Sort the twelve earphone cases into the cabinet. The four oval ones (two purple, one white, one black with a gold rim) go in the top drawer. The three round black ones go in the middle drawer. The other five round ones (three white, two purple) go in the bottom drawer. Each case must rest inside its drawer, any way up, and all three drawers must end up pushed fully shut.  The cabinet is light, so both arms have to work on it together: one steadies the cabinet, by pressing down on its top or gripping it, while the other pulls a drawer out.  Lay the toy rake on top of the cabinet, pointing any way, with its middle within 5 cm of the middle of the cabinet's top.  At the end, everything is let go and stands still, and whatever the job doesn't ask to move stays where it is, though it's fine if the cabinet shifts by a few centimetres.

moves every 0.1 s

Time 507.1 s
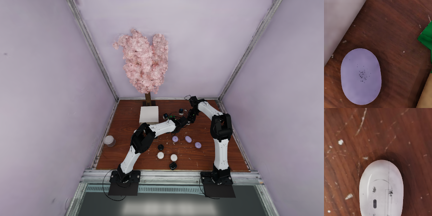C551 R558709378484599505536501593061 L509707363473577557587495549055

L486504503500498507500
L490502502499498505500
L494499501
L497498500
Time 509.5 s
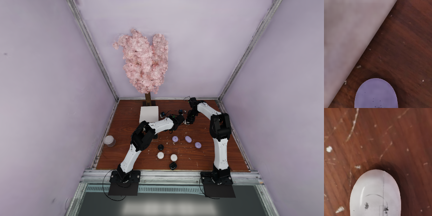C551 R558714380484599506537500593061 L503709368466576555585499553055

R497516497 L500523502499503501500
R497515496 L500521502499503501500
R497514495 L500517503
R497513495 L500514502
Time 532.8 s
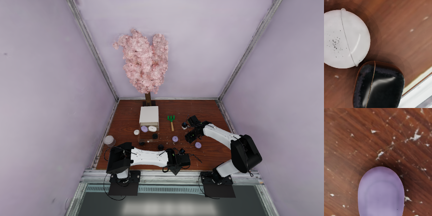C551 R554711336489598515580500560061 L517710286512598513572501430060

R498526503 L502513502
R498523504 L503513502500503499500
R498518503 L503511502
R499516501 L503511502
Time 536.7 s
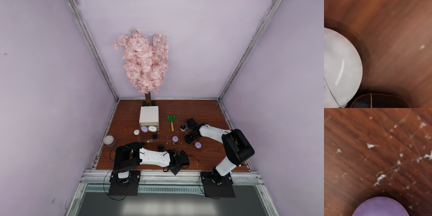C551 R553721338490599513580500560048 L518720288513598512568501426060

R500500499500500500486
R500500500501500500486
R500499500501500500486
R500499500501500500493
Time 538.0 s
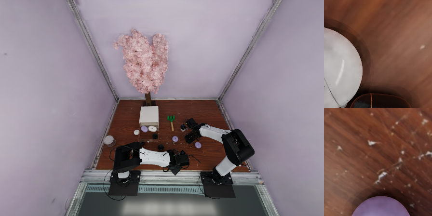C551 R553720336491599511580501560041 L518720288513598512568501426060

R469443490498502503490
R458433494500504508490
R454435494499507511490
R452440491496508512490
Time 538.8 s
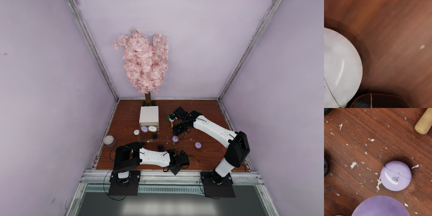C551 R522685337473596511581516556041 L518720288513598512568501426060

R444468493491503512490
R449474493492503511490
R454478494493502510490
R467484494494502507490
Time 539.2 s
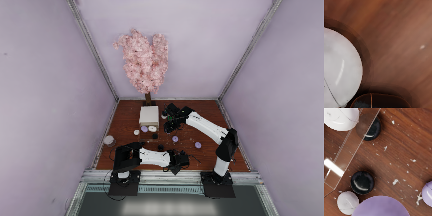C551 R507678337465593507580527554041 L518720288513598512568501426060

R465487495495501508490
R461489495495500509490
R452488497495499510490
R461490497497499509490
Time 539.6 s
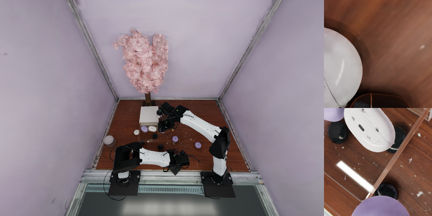C551 R496677337459591503578533552041 L518720288513598512568501426060

R460494496497499509490
R459497495497499510490
R448497497497498512490
R457496498498498511490
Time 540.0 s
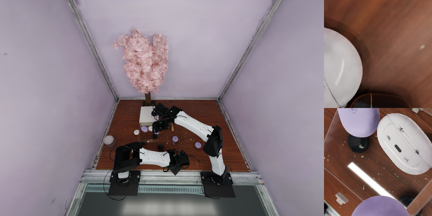C551 R486679336455589499576539552041 L518720288513598512568501426060

R458500497499499509490
R458503497500499508490
R453505497501499507490
R459505497501499506490
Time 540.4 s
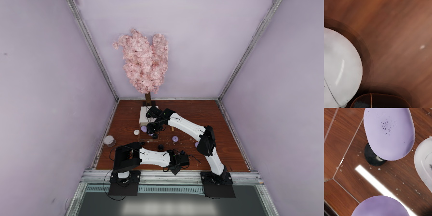C551 R475684335453588497575542552041 L518720288513598512568501426060

R469507498501500506490
R477506500501501505490
R480506501502501505490
R481510500502501504490
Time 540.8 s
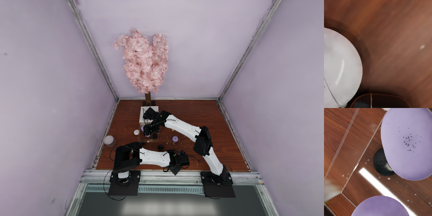C551 R470686334451587497574543551041 L518720288513598512568501426060

R483512499501500503490
R485511500501500503490
R486509501502500503490
R487508501502500503490
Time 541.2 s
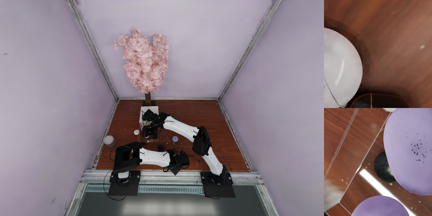C551 R468690334451587497574544551041 L518720288513598512568501426060

R486508500502500503490
R486508500
R488507500
R490504500
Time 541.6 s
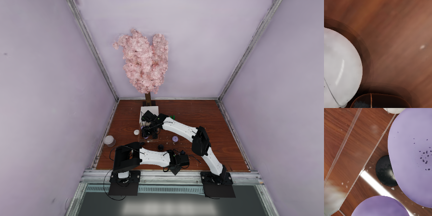C551 R467692333450587498574544552041 L518720288513598512568501426060

R492502500
R492501500
R492501500
R492501500
R492501500
R492501500
R493500500
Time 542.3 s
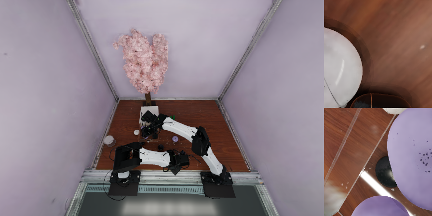C551 R466692334450586498574544551041 L518720288513598512568501426060

R493501500
R494501500
R495501500
R495501500
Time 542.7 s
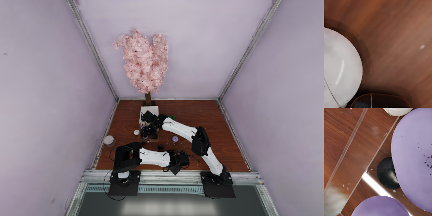C551 R466692334449586498573544552041 L518720288513598512568501426060

R495501500
R495501500
R495501500
R495501500
R495501500
R495501500
R496501500
R497500500
hold
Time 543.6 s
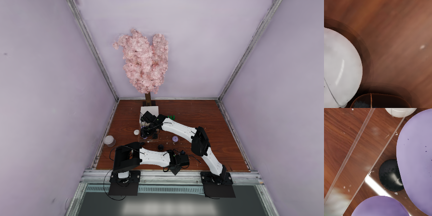C551 R465692333449586498573544552041 L518720288513598512568501426060

hold
hold
R500499501500500500514 L500500500500500500493
R500499501500500500506 L500500500500500500493
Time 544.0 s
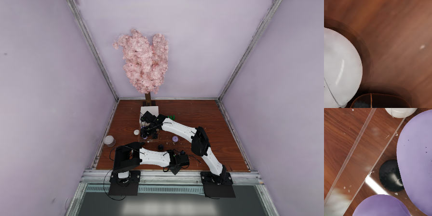C551 R465692333449586498573545552047 L518720288513598512568501426056

R505486504505500502500 L500500500500500500486
R511472508511500504500 L500500500500500500486
R516460511515499506500 L500500500500500500486
R524448516519499509500 L500500500500500500486
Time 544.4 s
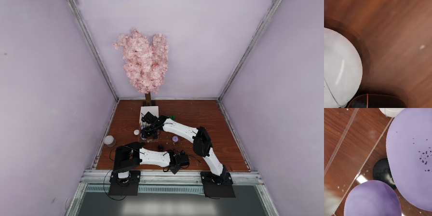C551 R467691334449586503573542555047 L518720288513598512568501426044

R531445521521498510500 L500500500500500500493
R535448525522498511500 L500500500500500500493
R527459525518499509500 L500500500500500500493
R528465525518499508500 L497488501
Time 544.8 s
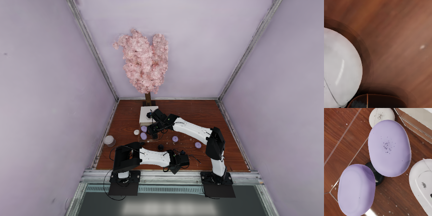C551 R477682338443581515569537562047 L518720288513598512568501426044

R530469523518498507500 L493476501500500502490
R539470522519497506500 L491465501500500503490
R531467521517498507500 L494468502
R530465521517497507500 L493467506499499501490
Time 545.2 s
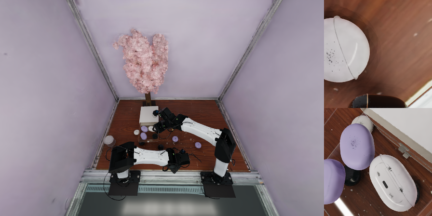C551 R487679343441577524568531566047 L517712288512599512567501426044

R532467520518496506500 L489469509499498502490
R540473520518496505500 L487464512498497501490
R533474517515497504500 L491469509
R531473516515495505500 L490469510498498499490
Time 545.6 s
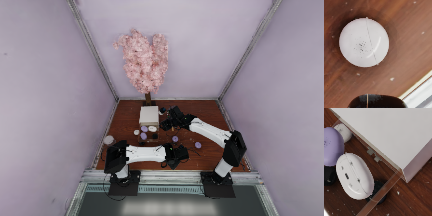C551 R499676349440573533567524570047 L515704291512599512570500429044

R531473516516493506500 L487470511498497500490
R538476516516493505500 L485466514497496500490
R529476513513494505500 L490472511498497499490
R525474515515493505500 L489472511498498499490
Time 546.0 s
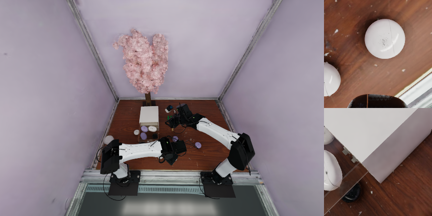C551 R510674354439569539565517574047 L511696296512599511573498432044

R526477517515492504500 L486474512497497500490
R532481520516492503500 L484470516497496499490
R528480518514494503500 L487473513498497498490
R514491518515493503500 L485473514497498498490
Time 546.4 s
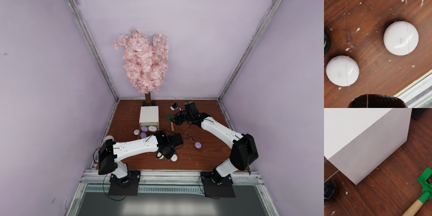C551 R520674362438565543564510577047 L507689301512599509577496436044

R502503518515491502500 L483473517497497498490
R498512521515491502500 L482472521497496498490
R497511519511493502500 L479472524497496497490
R497506515508496502500 L477473525497497497490
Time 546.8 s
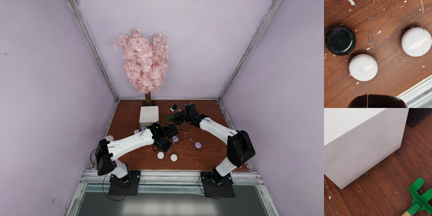C551 R519681366435562545559503581047 L501682309513599508581494442044

R496496509507497503500 L478478523497498497490
R497492507506497503500 L477482523497498497490
R498496505504497503500 L476486524496498497490
R498499503502498502500 L478488523497498497490
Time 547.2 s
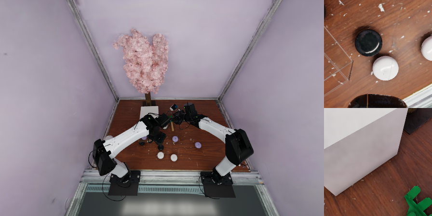C551 R518681368434559546558500582047 L493678318514599506585491448044

R499499502502498502500 L478493525497499497490
R500498502 L478500526497499497490
R500497501 L481504524496499497490
R500498501 L484513524497500497490
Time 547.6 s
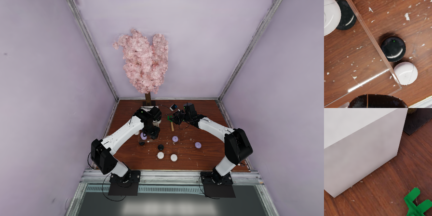C551 R518681369434559547558500582047 L484678327516599505588488453044

R500497500 L488519523497501497490
R501497500 L490522522498501496490
R501497500 L495517517499501497490
R501497500 L500517511500502497490
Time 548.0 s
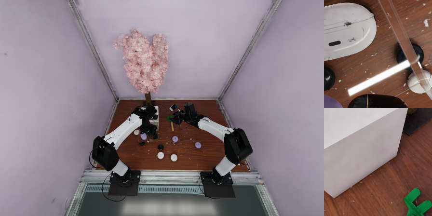C551 R518681369434559547558500582047 L480683333516599503588486455044

R501497500 L503517507500502497490
R501497500 L502519505
R501497500 L502517506
R501497500 L503514506
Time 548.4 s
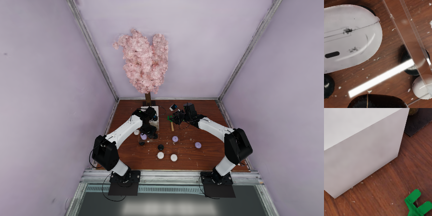C551 R518681369433558546557500582047 L479688333517599502588486454044

R501498500 L503512506
R501498500 L502512506
L502511505
L502512505499501499490
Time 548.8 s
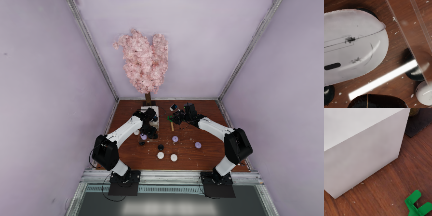C551 R517681369433558546557500583047 L479691333517598503588486454044

L502510504
L502507504
R501498500 L502505503
L501504503
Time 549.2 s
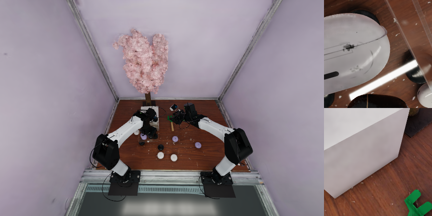C551 R518681369433558546557500583047 L479693334517598503587486453044

L501504503
L501504502
L501504502
R500498500 L501504502
R500498500 L501504502
L501504502
L502503501
L502502501
hold
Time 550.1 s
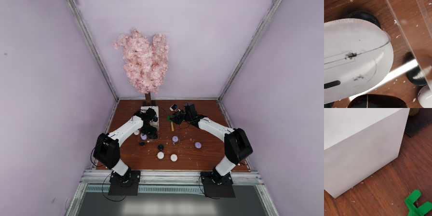C551 R518681369432558546556500583047 L479693335518598502587485453044

hold
hold
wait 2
L500500500500500500514
L500499500500500500506
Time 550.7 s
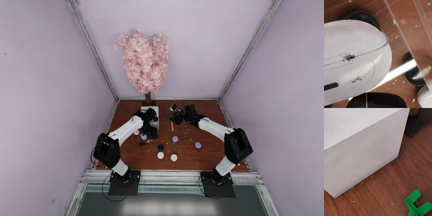C551 R518681369432558546556500583047 L480694334518598501587485453050

L499483500506495499500
L499467501512490499500
L497454494518485500500
L496448488522482501500
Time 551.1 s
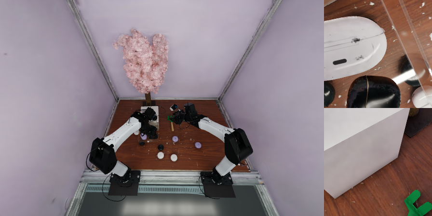C551 R518681369432557546556500583047 L480686334520597513590487458050

L494458477523480502500
L489471471521478503500
L484489468520476504500
L482496472522475503500
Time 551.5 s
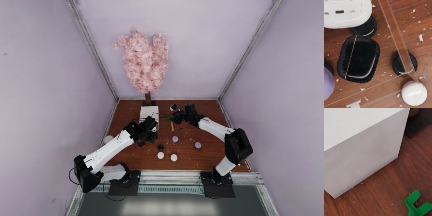C551 R518681369432557546556500583047 L479678322516593534594496467050

L481504477524474501500
L483507483526474499500
L485513493527473497500
L488516501527474495500
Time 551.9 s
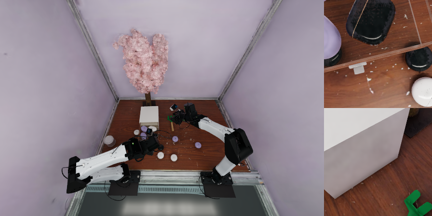C551 R518681369432557546556500583047 L476685311507585552598504481050

L493516515527474493500
L499513525527476490500
L502502540522482489500
L503493549517488490500
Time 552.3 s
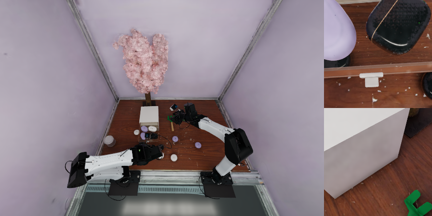C551 R518681369432557546556500583047 L474693316498575566600503500050

L504485540513493492500
L504485540511498496500
L503489540508502500500
L500491535506501500500
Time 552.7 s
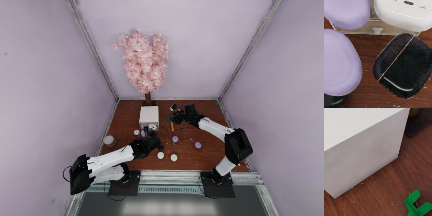C551 R518681369432557546556500583047 L473691328497571570600498507050

L501492536505502501500
L504492538504503501500
L504492532504502500500
L505487537505503499500
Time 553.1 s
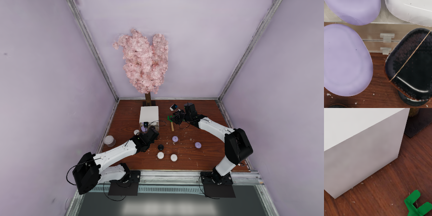C551 R518681369432557546556500583047 L471694337494572569600502506050

L507484540506503498500
L505483537506502498500
L506484535507502498500
L507485531506502498500
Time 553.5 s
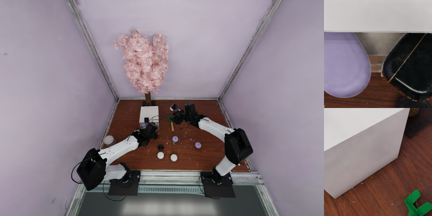C551 R518681369432557546556500583047 L471694346495573569600502505050

L506486532506501498500
L505486530506501497500
L505485522506501497500
L505484519506501497500
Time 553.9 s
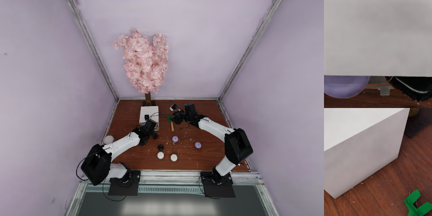C551 R518681369432557546556500583047 L471694352496573568600502504050

L506484519506500498500
L505485520506500498500
L505485520506500498500
L504485518507499498500
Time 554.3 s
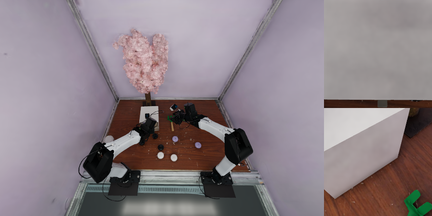C551 R518681369432557546556500583047 L471695355496573568600502503050

L504484518507499498500
L504484516506499498500
L503484515506499497500
L503484513506499497500
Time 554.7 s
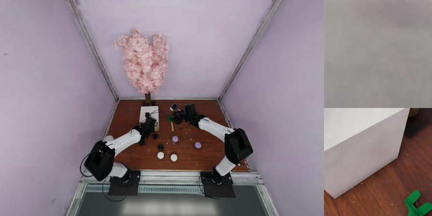C551 R518681369432557546556500583047 L472694357496573569600502503050

L503485511506499498500
L503485511506499498500
L503485511506499498500
L503485511506499498500
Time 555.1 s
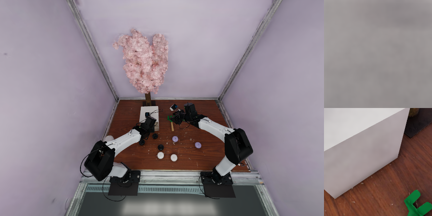C551 R518681369432557546556500583047 L472694357497573569600502503050

L503485510506499498500
L503485510506498498500
L503485510506498498500
L503485510506498498500
L503485510506498498500
L503485510506498498500
L503487509506498498500
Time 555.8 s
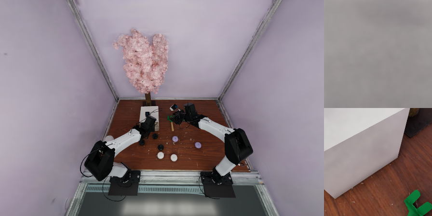C551 R518681369432557546556500583047 L472693358497572570600501503050

L501491506504498499500
L500493505504499499500
L500493505504499499500
L500493505504499499500
L500493505504498499500
L500493505504498499500
L500493505504499499500
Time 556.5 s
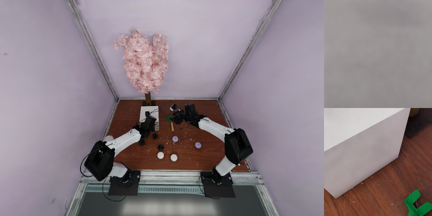C551 R518681369432557546556500583047 L472692358498571570600500503050

L500494505503499500500
L500493505503499500500
L500494504503499499500
L500494504503499499500
L500494504503499500500
L500494504503499500500
L500494504503499499500
L500494504503499499500
L500494504503499500500
L500494504503499500500
L500494504503499499500
L500494504503499499500
L500494504503499500500
L500494504503499500500
L500494504503499499500
L500494504503499499500
L500494504503499499500
L500494504503499499500
L500494504503499500500
L500494504503499500500
L500495503
L499495503
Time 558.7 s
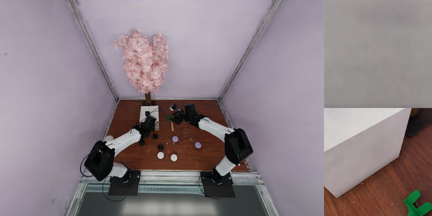C551 R518681369432557546556500583047 L473692359498570571600500503050

L499496502
L500496502
L496494488495494498521
L493493473489489497521
L487494460484485496511
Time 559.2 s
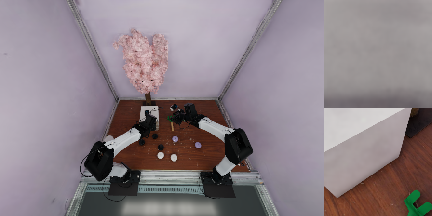C551 R518681369432557546556500583047 L472689358496572569600497509070

L481501448479483496500
L475513443476482496500
L473520441474482496500
L475526441474483495500
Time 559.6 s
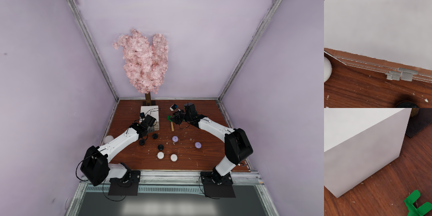C551 R518681369432557546556500583047 L467688347491582557596493526070

L476528443474484493500
L477534447474485494500
L476538450474487496500
L479539454474490497500
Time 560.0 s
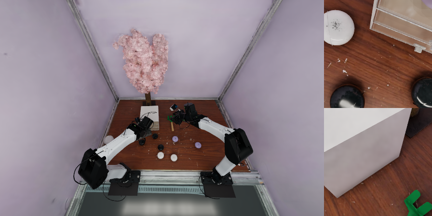C551 R518681369432557546556500583047 L462694339490590542591491540070

L485536462477493498500
L489532469480495499500
L493531473481496499500
L493528475483497500500
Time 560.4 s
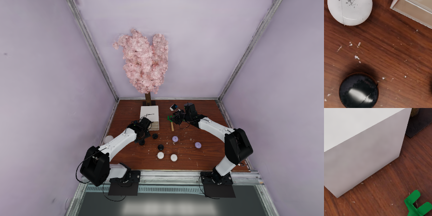C551 R518681369432557546556500583047 L459701336491595531589494546070

L494524477485497500500
L494522477486497500500
L494521478487497500500
L494521478487497500500
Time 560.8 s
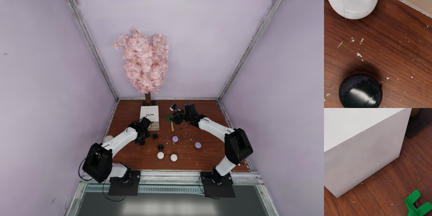C551 R518681369432557546556500583047 L459705335491596526588495548070

L494519478487498500500
L494516478488498500500
L495514478489499501500
L495512478490499501500
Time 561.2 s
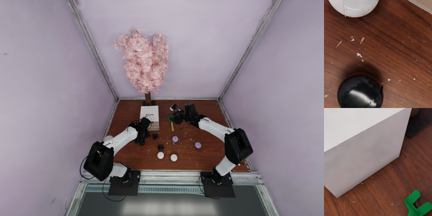C551 R518680369432557546556500583047 L459706335492597524587495549070

L495512478490499502500
L494512477490499502500
L494512477489499502500
L494512477489499502500
L494512477490499502500
L494511478490499502500
L494511478490499502500
L494510478490499502500
L495510478490499502500
L494511478490499502500
L494510478490500502500
L494510478490500502500
L495511478490500502500
L494510478490500502500
L500500500500500500500
